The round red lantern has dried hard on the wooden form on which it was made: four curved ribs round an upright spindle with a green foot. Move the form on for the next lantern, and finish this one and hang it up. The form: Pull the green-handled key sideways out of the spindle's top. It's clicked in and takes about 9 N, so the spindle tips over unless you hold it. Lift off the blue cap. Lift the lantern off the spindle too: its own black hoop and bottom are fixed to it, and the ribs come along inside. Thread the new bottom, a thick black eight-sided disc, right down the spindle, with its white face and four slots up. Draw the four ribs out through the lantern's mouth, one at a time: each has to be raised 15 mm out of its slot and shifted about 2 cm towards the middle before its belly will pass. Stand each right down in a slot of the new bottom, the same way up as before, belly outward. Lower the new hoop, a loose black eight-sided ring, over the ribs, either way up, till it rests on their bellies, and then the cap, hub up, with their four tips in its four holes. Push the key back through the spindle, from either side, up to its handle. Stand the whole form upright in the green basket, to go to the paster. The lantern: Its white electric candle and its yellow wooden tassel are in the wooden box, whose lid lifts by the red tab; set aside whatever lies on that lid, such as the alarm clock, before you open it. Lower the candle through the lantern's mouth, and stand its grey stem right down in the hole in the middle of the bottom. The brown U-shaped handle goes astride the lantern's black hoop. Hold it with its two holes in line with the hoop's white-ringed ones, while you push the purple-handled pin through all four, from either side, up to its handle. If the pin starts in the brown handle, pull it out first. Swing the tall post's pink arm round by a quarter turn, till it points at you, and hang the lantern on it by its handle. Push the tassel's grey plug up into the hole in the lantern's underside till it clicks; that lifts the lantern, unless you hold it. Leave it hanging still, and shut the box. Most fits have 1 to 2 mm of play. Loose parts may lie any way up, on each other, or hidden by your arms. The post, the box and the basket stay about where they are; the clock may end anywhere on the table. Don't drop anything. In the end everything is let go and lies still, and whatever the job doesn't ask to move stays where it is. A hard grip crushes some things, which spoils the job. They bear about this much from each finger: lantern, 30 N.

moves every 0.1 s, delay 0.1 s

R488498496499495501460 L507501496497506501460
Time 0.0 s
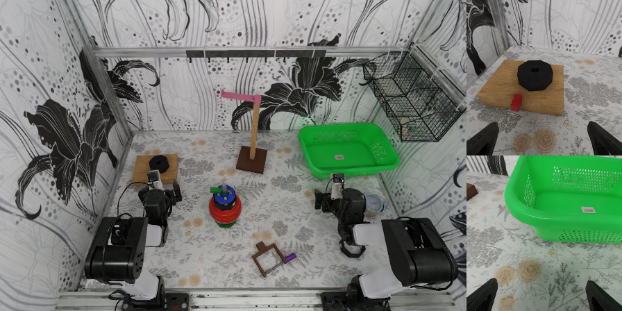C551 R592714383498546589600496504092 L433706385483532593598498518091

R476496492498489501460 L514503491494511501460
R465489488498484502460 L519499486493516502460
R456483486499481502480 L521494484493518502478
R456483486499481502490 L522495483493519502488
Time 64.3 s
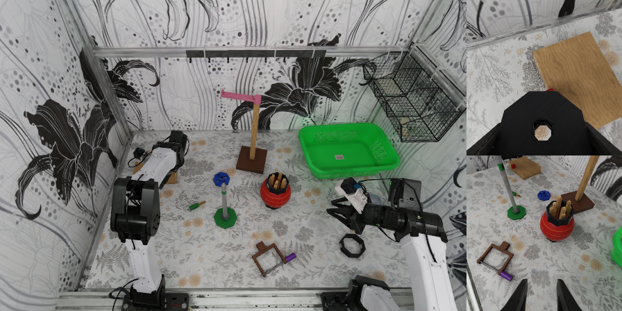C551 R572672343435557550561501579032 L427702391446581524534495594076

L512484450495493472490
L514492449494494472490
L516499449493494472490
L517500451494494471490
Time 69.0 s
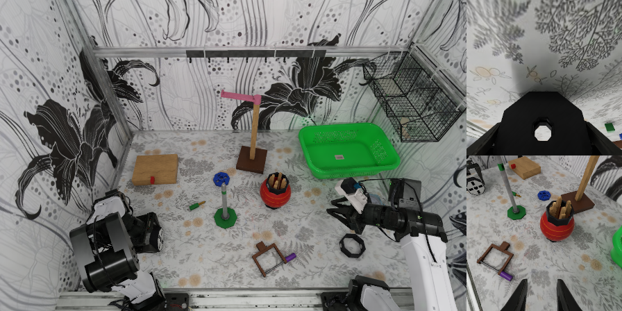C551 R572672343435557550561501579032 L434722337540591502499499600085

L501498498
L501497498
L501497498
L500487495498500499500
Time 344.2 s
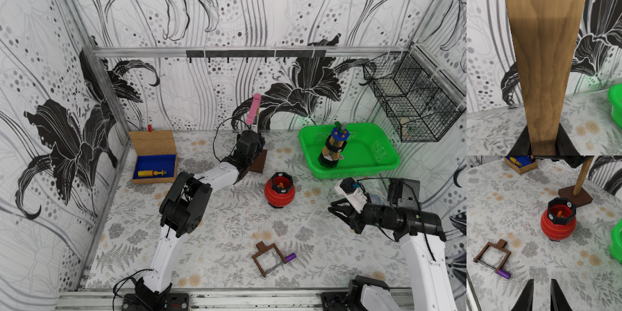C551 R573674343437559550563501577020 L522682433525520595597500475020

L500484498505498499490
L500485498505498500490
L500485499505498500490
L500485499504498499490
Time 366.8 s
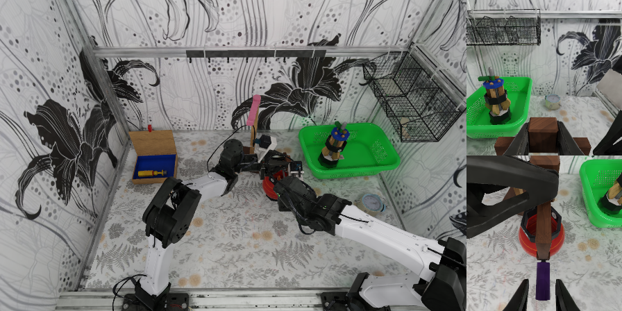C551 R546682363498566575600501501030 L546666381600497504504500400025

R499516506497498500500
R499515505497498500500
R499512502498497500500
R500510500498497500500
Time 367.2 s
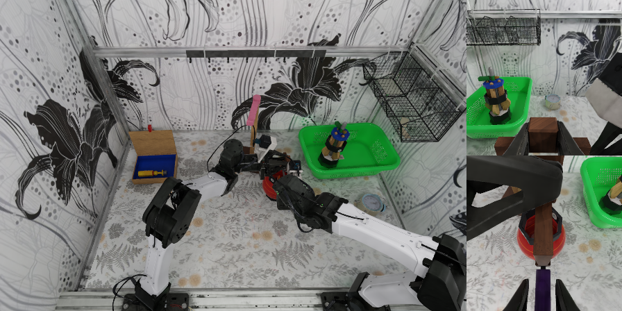C551 R546684365499566575600501501030 L546666381600497504504500400025

R500510499498497500500
R500509499497498500500
R500509499497498500500
R500507499
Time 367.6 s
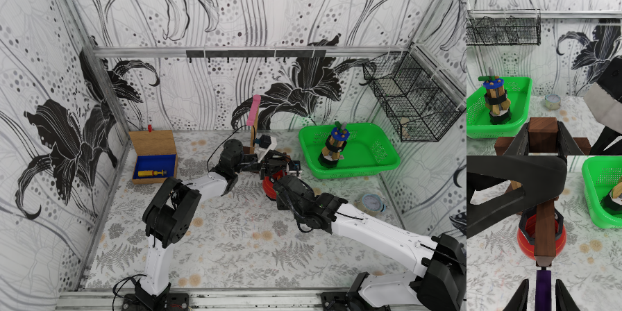C551 R546685365498566575600501502030 L546666381600497504504500400025

R500505499
R500503500
hold
hold
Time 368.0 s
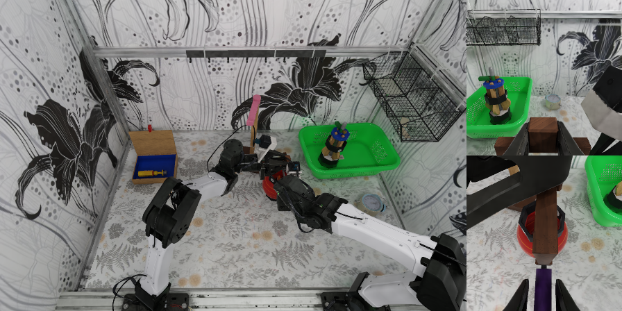C551 R546686365497568573600501503030 L546666381600497504504500400025

hold
hold
hold
R500500500501500500470
R500500500501500500470
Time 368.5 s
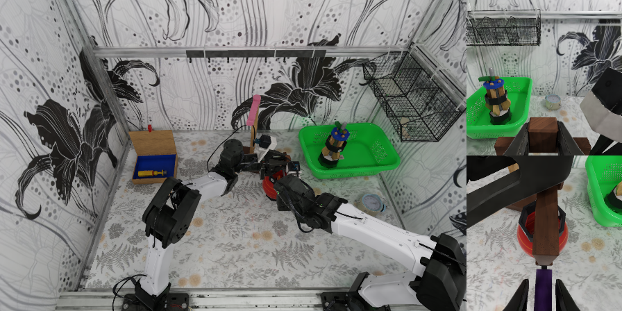C551 R545687365497568573600501503016 L546666381600496504504500400025

R500500500500500500485
R500499500500500500485
R500499500500500500485
R500499495
R500499490
R501499487
R503499484
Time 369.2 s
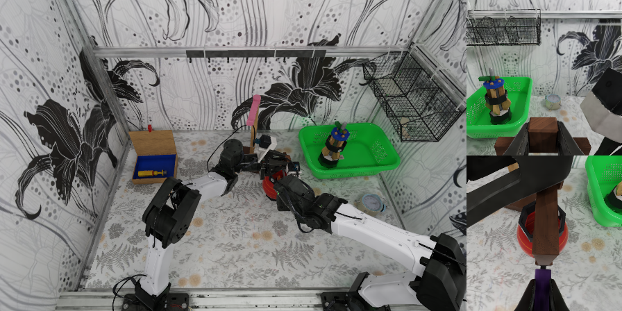C551 R546687365497568574600501503016 L546666381600497504504500400025

R504499480
R505499477499502500490
R505499473
R506499470
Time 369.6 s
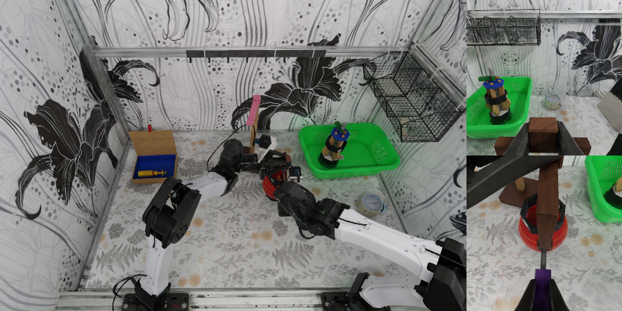C551 R546687359497568574600501504016 L546666381600497504504500400025

R507500469
R507500468
R507500469499503500490
R507499469499503499490
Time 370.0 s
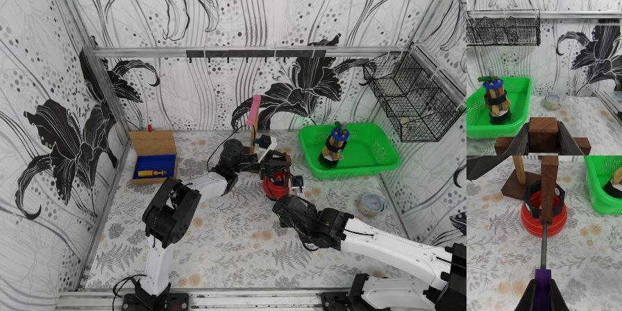C551 R546687351497568574600501504016 L546666381600496503503500400025

R508499470499503499490
R508499470
R508499470
R507499470500502501490
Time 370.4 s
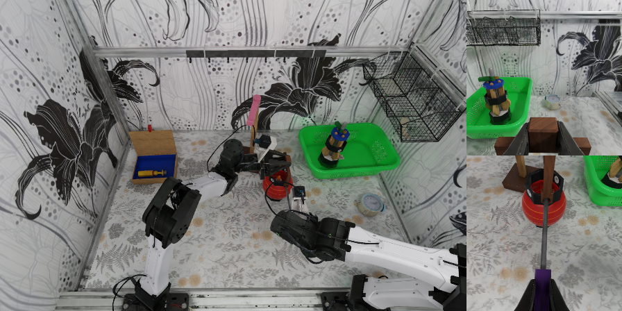C551 R546687343497568573600500503016 L546665381600496504504500400025

R505503474
R505506479501502502490
R507513491502503500490 L500504499
R508515499502503500490 L500506499
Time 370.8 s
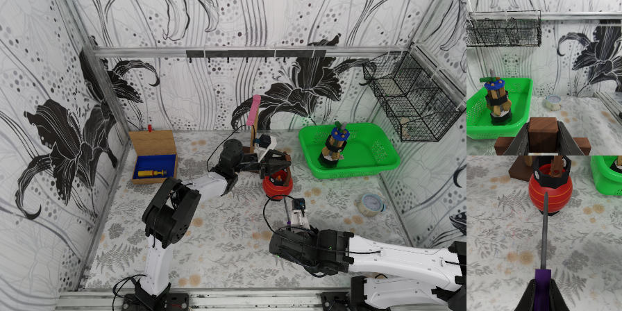C551 R545689334495570572600502506016 L546665381600496504504501400025

R506511503503503501490 L500508499
R503507504503503502490 L500510499
R501505504503502502490 L500513499
R502505504503502501490 L499515500
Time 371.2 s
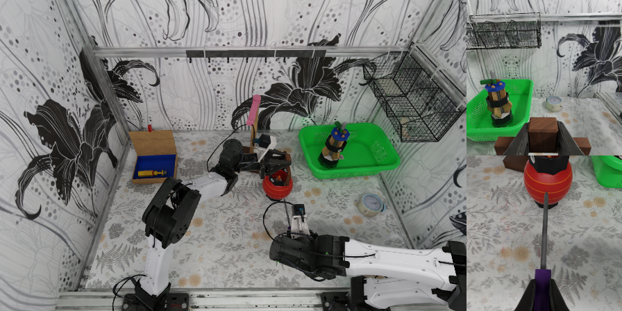C551 R546695333496570571600501506016 L546664381600495504504502400025

R503505504503502500490 L499517500
R504504503503502499490 L500519500498501502490
R504501503502502499490 L500523500497501503490
R504499503502502499490 L500527500496501503490
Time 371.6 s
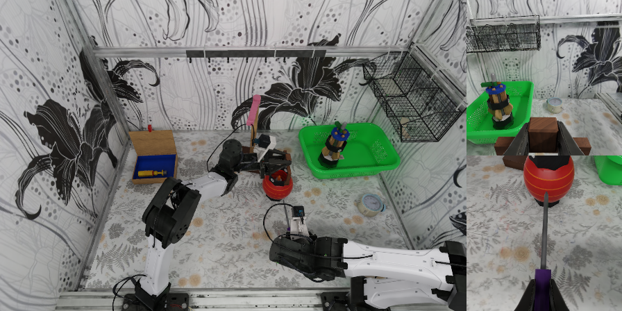C551 R546698333495570571600501505016 L546663381600493504504504400025

R504498503502502499490 L500528500496501503490
R504498503502502499490 L500528500496501504490
R504498503502502499490 L501527501496500504490
R504498503502502499490 L501527501495500504490
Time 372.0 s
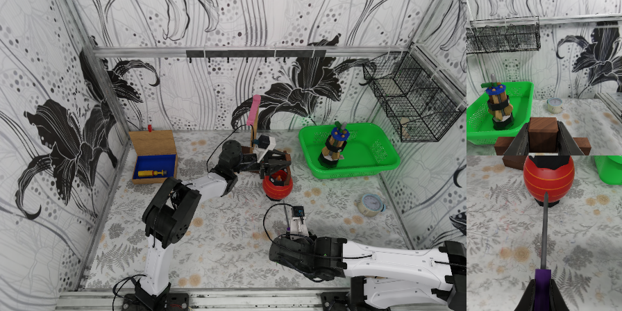C551 R546698333495570571600502505016 L546664380600493504504505400025

R504498502502502499490 L501527501495501504490
R504498502 L501526502495500504490
R503498502 L501523502496500503490
R503499501 L501520501496501503490
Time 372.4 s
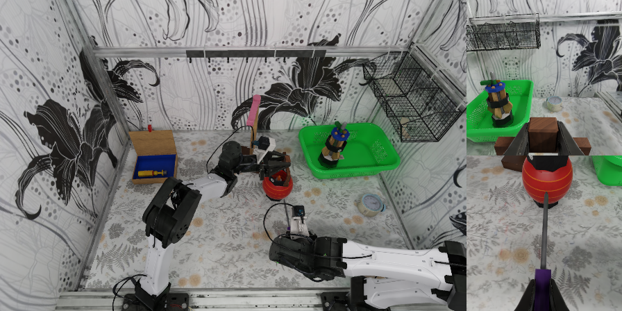C551 R546697334496569572600502504016 L546666380600494504504504400025

R502500500 L501513501497500502490
L501504500
hold
hold
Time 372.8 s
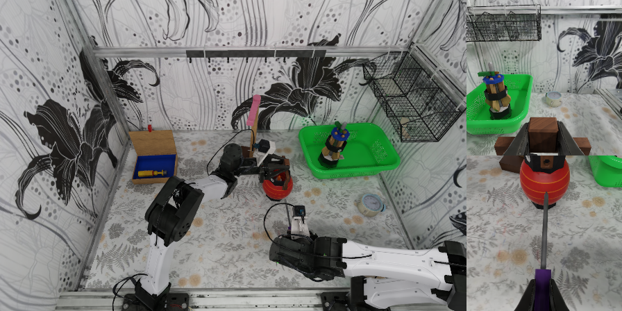C551 R547697334497569573600501503016 L546670381600496504504501400025

hold
hold
R496500504500501500490 L499500503500504500490
R492499508500503501490 L498500506500508500490
R487498512500505501490 L498500512500511500490
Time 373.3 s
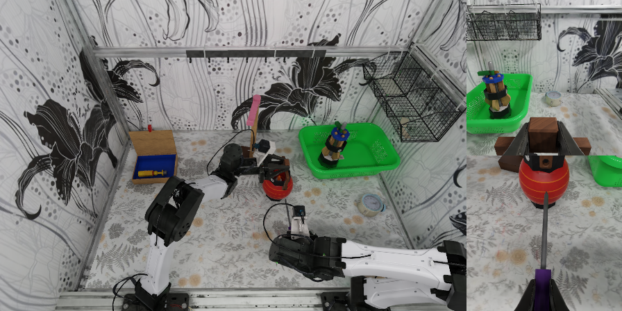C551 R547698334499569572600499503016 L546671381600497503503500400025

R483494514501506503490 L496498516499512499490
R484491511501505505490 L496496511499509499490
R486491511501505505490 L497496508499508500490
R488492510501504505490 L498495506500506500490
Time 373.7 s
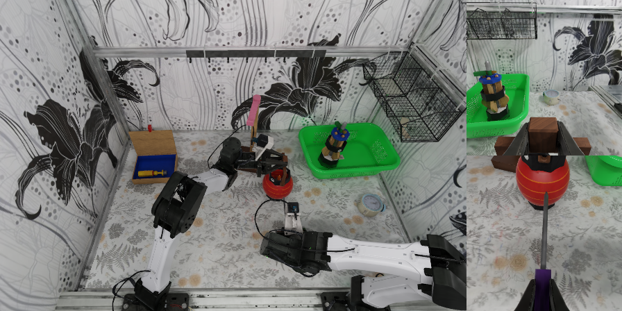C551 R544699338504570572600497497016 L546672386600496495495500400025

R487493510501504504490 L498496510500505499490
R489494508501503503490 L497497510500504499490
R489494508501503503490 L497498507
R489493509501503503490 L498496503
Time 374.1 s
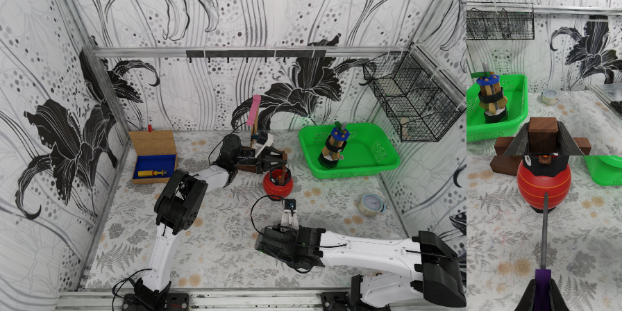C551 R542699340506570571600498494016 L545672388599496491491500400025

R489493509501503503490 L499495501
R491494508501503503490 L499495501
R493494505501502503490 L499495501
R495494504 L499496502
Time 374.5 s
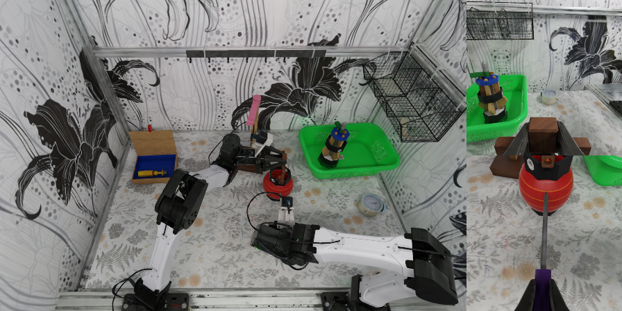C551 R540699342507570571600499491016 L545672388599496489489500401025

R495494503 L499497502
R495494503 L499498502
R496494503
R496495502
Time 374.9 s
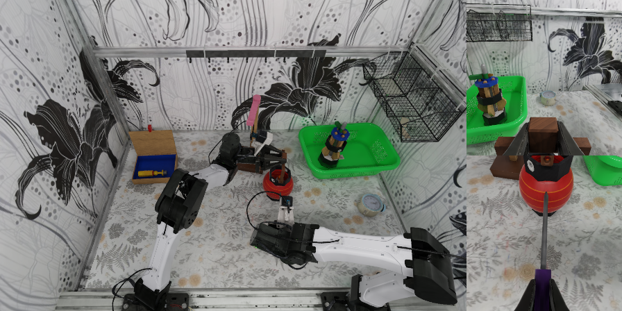C551 R539698342507570571600500490016 L545671388599495488488500401025

R498497501
hold
hold
hold
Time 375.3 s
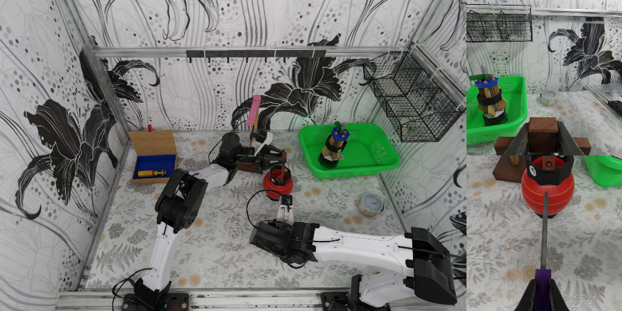C551 R539697342506569572599501490016 L545671388599495488488501401025

R500500501500499499490 L501502500500498501490
R501500502 L502504500500497501490
R502500504500498499490 L503506500499496501490
R502500504 L503507500499495501490
R502500504500497500490 L503509499498495501490
R502500503500497500490 L502510498498495501490
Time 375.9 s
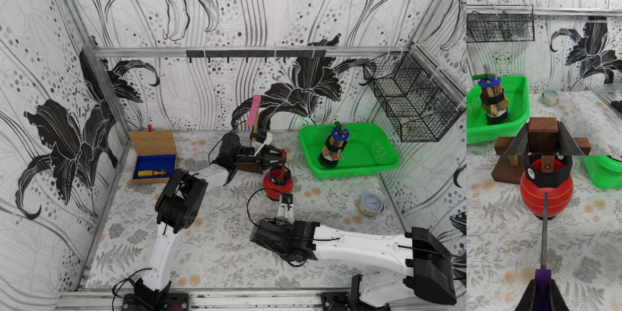C551 R539697344507569572599501490016 L545671389599495491491501400025

R503500502500497500490 L502509498499496501490
R504501501499496500490 L501511498499497501490
R505501501499496500490 L502514499498497502490
R504502501499496501490 L502517499498497502490
